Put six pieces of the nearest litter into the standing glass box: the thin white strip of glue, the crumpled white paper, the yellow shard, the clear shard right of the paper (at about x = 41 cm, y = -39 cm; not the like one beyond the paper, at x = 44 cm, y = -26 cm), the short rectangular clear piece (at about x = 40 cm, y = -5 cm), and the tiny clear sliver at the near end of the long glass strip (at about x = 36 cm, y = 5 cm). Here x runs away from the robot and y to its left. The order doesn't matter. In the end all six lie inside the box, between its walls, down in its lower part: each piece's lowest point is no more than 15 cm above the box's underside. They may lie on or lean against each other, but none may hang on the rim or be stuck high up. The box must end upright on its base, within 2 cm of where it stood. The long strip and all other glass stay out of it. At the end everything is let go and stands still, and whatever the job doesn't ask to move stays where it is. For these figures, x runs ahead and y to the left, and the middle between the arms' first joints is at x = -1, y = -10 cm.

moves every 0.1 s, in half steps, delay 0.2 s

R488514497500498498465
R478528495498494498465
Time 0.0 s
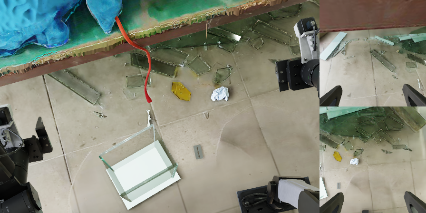C576 R581743335492588546598499519092 L421742302485557581598498519092

R449566489499486496481
R430584485502484492500
R411598485506480491500
R408600499510482490500
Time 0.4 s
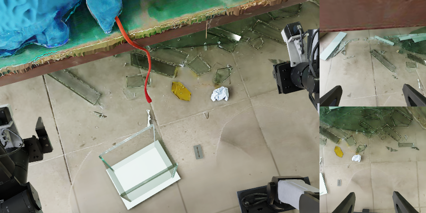C576 R573755332490592538596499529057 L421742302485557581598498519092

R407604515512484490500
R405604525512484492500
R400604536510484492500
R395612543506484493500
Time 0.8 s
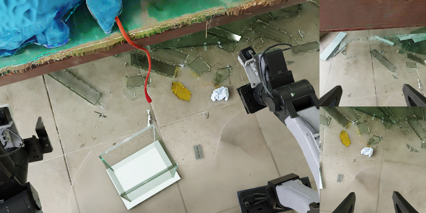C576 R556775328489594534589494545057 L421742302485557581598498519092

R392616548502484492500
R389614550499482494500
R384602563491480496500
R380592573484478499500
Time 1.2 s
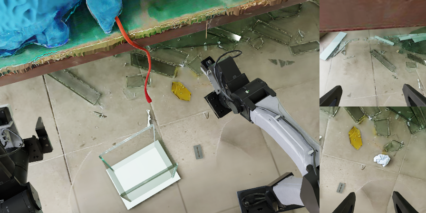C576 R539796332491596527581492558057 L421742302485557581598498519092

R387574580483478504500
R400566567484478509500
R438556534487482505500
R463548511491488504500
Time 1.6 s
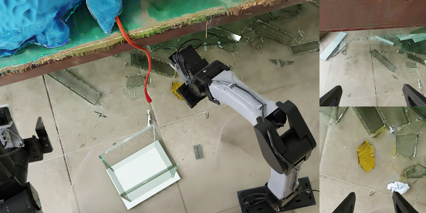C576 R523813343492598516576496565057 L421742302485557581598498519092

R480526498495492503500
R484510499497494503500
R486506497497494503500
R491506496496494501500
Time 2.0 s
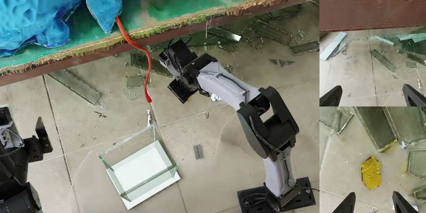C576 R520818345490599513574499568057 L421742302485557581598498519092

R491506494496494501500
R493506494
R493504496
R495502497
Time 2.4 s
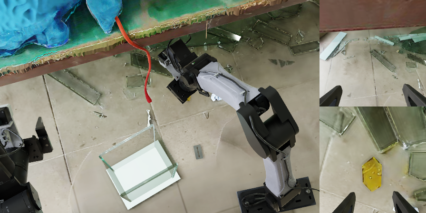C576 R519819345489599512573500569057 L421742302485557581598498519092

R497500497
hold
hold
hold
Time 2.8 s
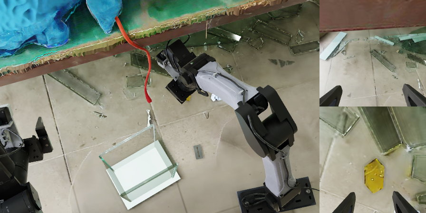C576 R518819345488599511572500570057 L421742302485557581598498519092

hold
R500518500
R500536502
R500550502
R499558504502502500500
R499546504
R502536500
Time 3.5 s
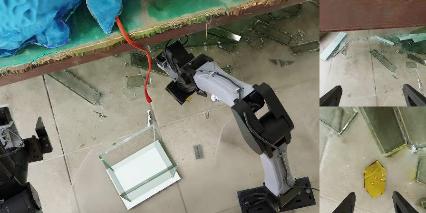C576 R518824345489599510572501570057 L421742302485557581598498519092

R502526498
R505524497
R508526493
R508528491
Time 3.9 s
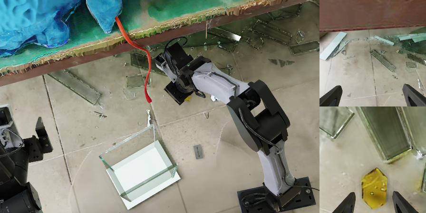C576 R517827346488599512572500570057 L421742302485557581598498519092

R508526490
R508520491
R508516491
R508516491
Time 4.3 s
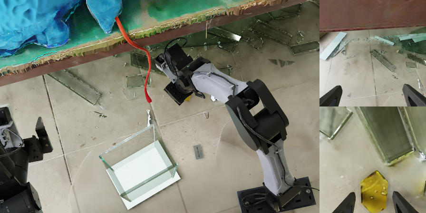C576 R517829346488599512572500570057 L421742302485557581598498519092

R508516490
R510516490
R508512491
R505506497
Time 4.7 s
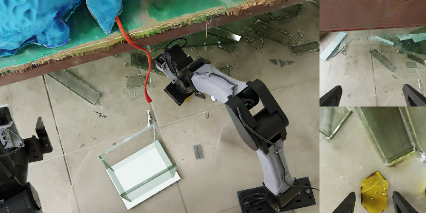C576 R517830346488599511572500570057 L421742302485557581598498519092

R502504500
R502504500
R502504500
R502504500
R502504500
R502504500
R502504500
R502504500
R502504500
R502504498
R502504498500502500495
R502504498500502500495
R500504498500502500490
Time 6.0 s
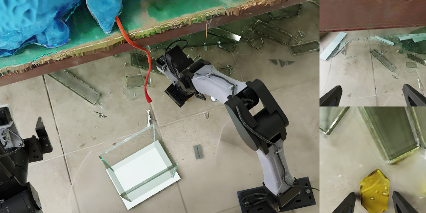C576 R518830346489599512572500570055 L421742302485557581598498519092

R501504496498502500490
R503504497498502500490
R505504495496500499490
R506504493497500497490
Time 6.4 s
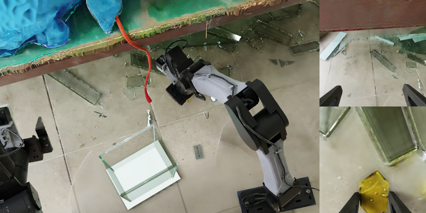C576 R517830346488598513572500570042 L421742302485557581598498519092

R506504493497500497490
R506504493497500497495
R506504493497500497495
R506504493497500497495
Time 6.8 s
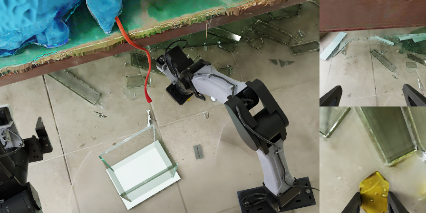C576 R517830346488598513572500570040 L421742302485557581598498519092

R503504495496500499505
R503504497
R503504497
R503504497
R503504497
R503504497
R503504497
R503504495
R501504496
R501504494
R501490494
R503476495
R507434479501500504500
R510394463506498509500
R513350439514498519500
R505308440528496533500
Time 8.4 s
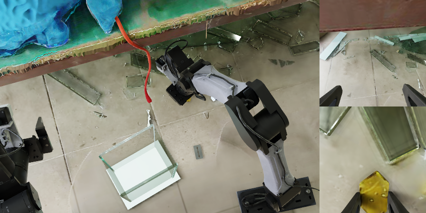C576 R519830342489599509572502570041 L421742302485557581598498519092

R489288447536494544500
R485290448537494549500
R483302447529492547500
R484310441523490544500
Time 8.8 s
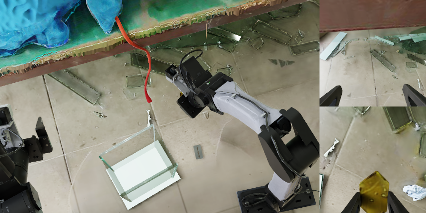C576 R522805330475595517569505572041 L421742302485557581598498519092

R478310440518486543500
R474304439516484540500
R465292443516482542500
R460284440518482543500
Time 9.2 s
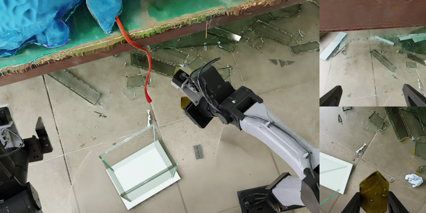C576 R521783320459590518563513577041 L421742302485557581598498519092

R455288431516480540500
R455296423514478540500
R445310413511476537500
R436326405509474533500
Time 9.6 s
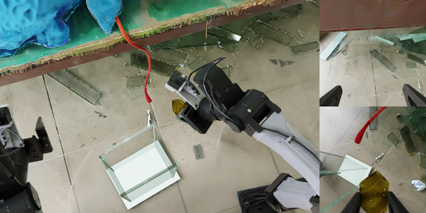C576 R512757311444582515551520584041 L421742302485557581598498519092

R425362402505472526500
R419400409502474521500
R427448421499478512500
R431470428498480508500
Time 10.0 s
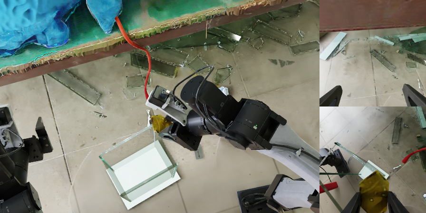C576 R499739295436577503533524591041 L421742302485557581598498519092

R445496443498482498500
R452514455500482490500
R473522474504488482500
R487524485507492475500
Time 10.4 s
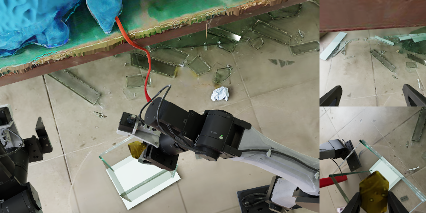C576 R489748283446583489523528593041 L421742302485557581598498519092

R494504499509498486500
R494488509511500494500
R497470512513500505500
R495456513514500513500
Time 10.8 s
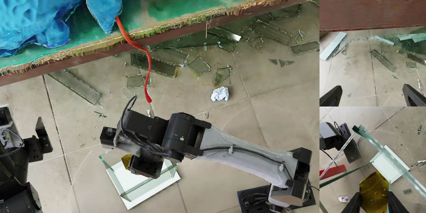C576 R487759280464592483525527593041 L421742302485557581598498519092

R496454511513500515500
R494452511515500517500
R494452511515500517500
R494452511515500517500
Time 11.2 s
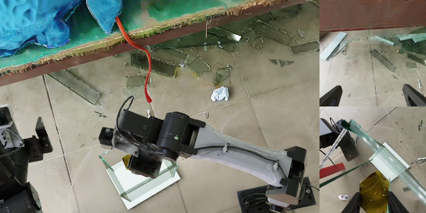C576 R487759280465592483525526593041 L421742302485557581598498519092

R494454509513500517500
R497460505509500514500
R500466502507498514500
R498472500506498511500
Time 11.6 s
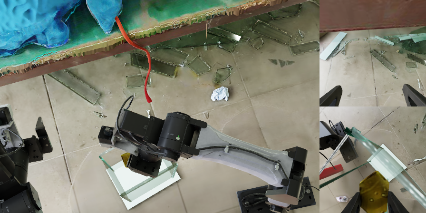C576 R486757281463592487526523594041 L421742302485557581598498519092

R496482499502498509500
R492492500
R491502502
R493502503
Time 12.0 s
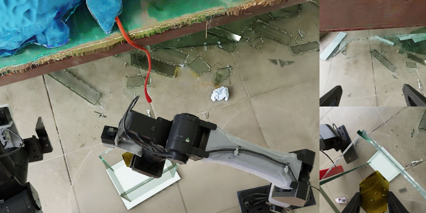C576 R487753281459591489524522595041 L421742302485557581598498519092

R496504501
R496504501
R498504502
R498506500
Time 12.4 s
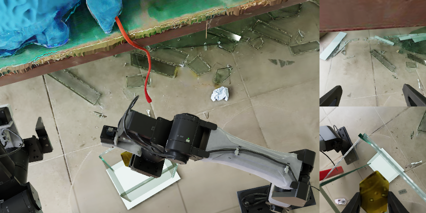C576 R487753281458590489523522595041 L421742302485557581598498519092

R498504500
R498504498
R498506500
R498506498
R498506498
R498506498
R498506500
R500506500500502498516
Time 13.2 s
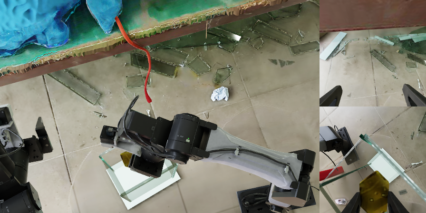C576 R486752281458590489523522595041 L421742302485557581598498519092

R500504500500502498516
R500504502500502498510
R500504502
R504492501500502502500
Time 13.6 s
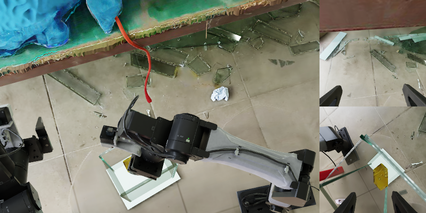C576 R486752281458590489523522595055 L421742302485557581598498519092

R511480498500502508500
R516448501497506526500
R522416503491510541500
R541396517490524547500
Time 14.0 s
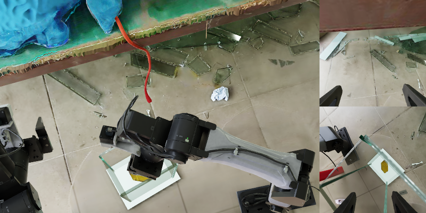C576 R486752281457589489522523595055 L421742302485557581598498519092

R553386532492534547500
R567418549492546535500
R576454563493556525500
R593506581489568512500
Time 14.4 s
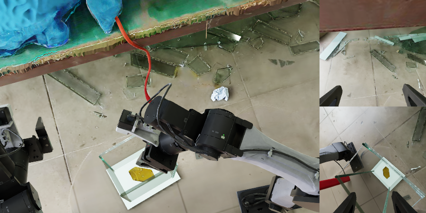C576 R493738287437578495531531590055 L421742302485557581598498519092

R602534595489576506500
R603564602492580498500
R595580602495582495500
R584598596496578491500
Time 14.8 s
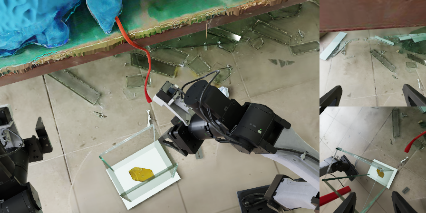C576 R509743301438577511560538571055 L421742302485557581598498519092

R578606594496578489500
R574610594498576489500
R572610593501574488500
R572610595501574486500
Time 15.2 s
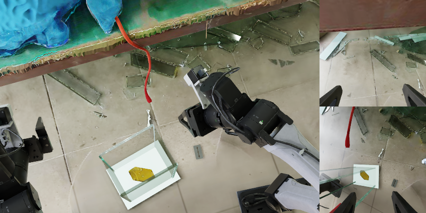C576 R521764314454585525585534541055 L421742302485557581598498519092

R569616599499574484500
R569626600496574481500
R571630599492572478500
R572622605489572477500
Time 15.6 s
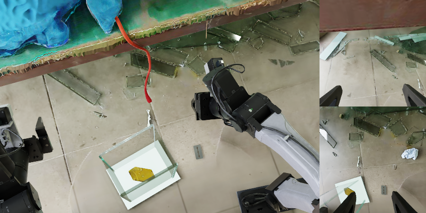C576 R532784327473590533596526507055 L421742302485557581598498519092

R573616610487572477500
R571604617480570477500
R565586628479568481500
R554570612483556484500
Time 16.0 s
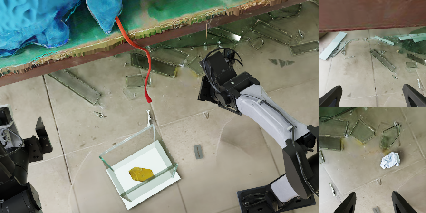C576 R542808342496597524595511471055 L421742302485557581598498519092

R553568577479546483500
R544554522481530486500
R536542493484518486500
R530522476488510487500
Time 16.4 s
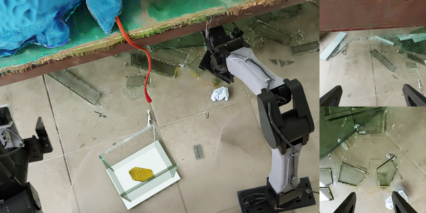C576 R546820362503598518586507449055 L421742302485557581598498519092

R527512477490508488500
R527510479490506488500
R527510477490506488500
R525510477490506488500
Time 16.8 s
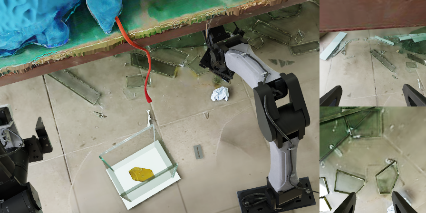C576 R546821362504598517585506447055 L421742302485557581598498519092

R525510477490506488500
R523510478492504490500
R520508484493502492500
R513506486495502495500
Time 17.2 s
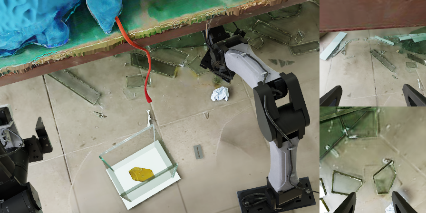C576 R548822360507599515584503446055 L421742302485557581598498519092

R508506490
R504506491
R501506494
R501504496
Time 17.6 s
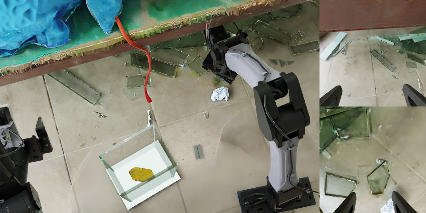C576 R549822359509599514583500445055 L421742302485557581598498519092

hold
hold
hold
hold
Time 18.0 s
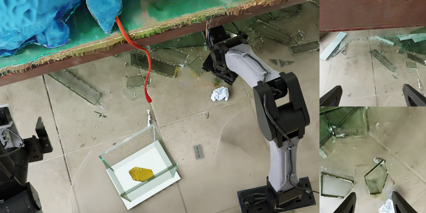C576 R550823358510599513583499445055 L421742302485557581598498519092

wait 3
R503512503
R509524504500502500500
R512536509502504500500
R511542515
R504532517505502503500
R498518520507500504500
R494512519507500504500
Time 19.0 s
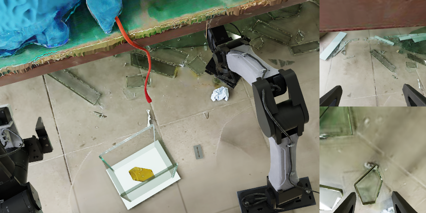C576 R553829357511599509582496443055 L421742302485557581598498519092

R493514515506498501500
R494512511
R496512509
R496510507
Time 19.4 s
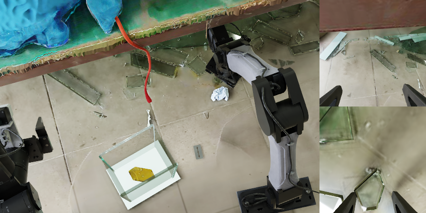C576 R553830359510599512582498442055 L421742302485557581598498519092

R496504509
R496504509
R496504509
R496504509
R496504509
R496504509
R496504509
R496504509
R496504509
R496504509
R496506509504498501495
R496506509504498501495
R496506507504498501490
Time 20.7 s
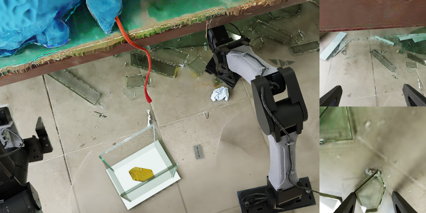C576 R553830359511599511582498442054 L421742302485557581598498519092

R497506505504498501490
R497506503502500500490
R500506500500500500490
R500506498500500500490
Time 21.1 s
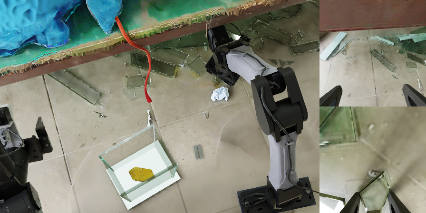C576 R552830360510599513582499442043 L421742302485557581598498519092

R498506498498500500495
R500504498500500500495
R498504498500500500495
R500504498498500500505
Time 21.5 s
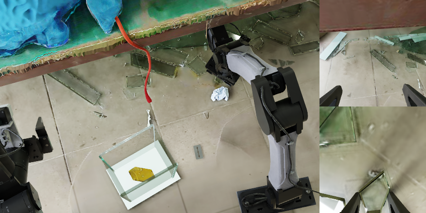C576 R552830360510599513582499442042 L421742302485557581598498519092

R500504498
R498504498
R500504498
R498504498
R498492498
R498480498
R490446479503496503500
R483412464507494508500
R472378431515490515500
R453344414525486526500
R434330406531484535500
R427332409532484542500
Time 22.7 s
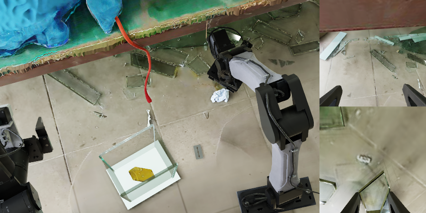C576 R552822349508599515584501446042 L421742302485557581598498519092

R427342411523484544500
R430348407515482544500
R430346405507482542500
R431344401501480541500
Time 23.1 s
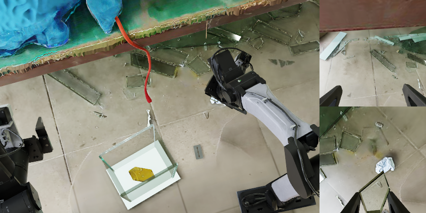C576 R542799336488595530587525457042 L421742302485557581598498519092

R431340401498478540500
R429326409497478542500
R429318409497478544500
R431318403493476543500
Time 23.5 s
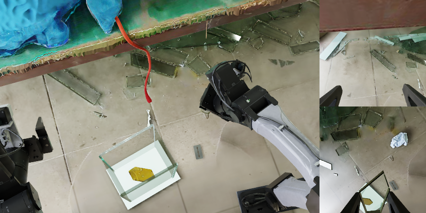C576 R532780323471592527587537467042 L421742302485557581598498519092

R430324397491474543500
R431328393489474543500
R428338387485472540500
R423348383484470535500
